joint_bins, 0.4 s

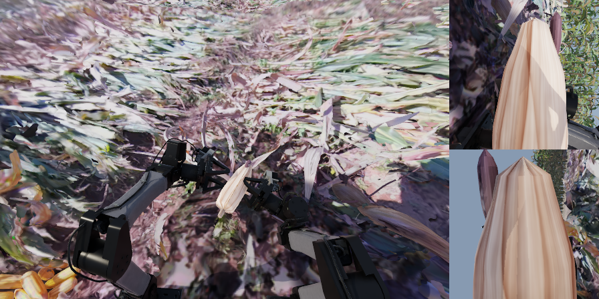R joints 12 82 24 77 -48 104, 307 -52 434, 47 85 22, 8 21 -98, 58. L joints -12 89 70 -21 73 -46, 321 18 448, 2 -98 -21, -8 -21 98, 91. Camera -113 -19 1023, 70 5 -71, 6 -100 -1

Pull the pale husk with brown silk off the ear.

128 128 128 128 128 128 139 113 125 115 160 115 105 254
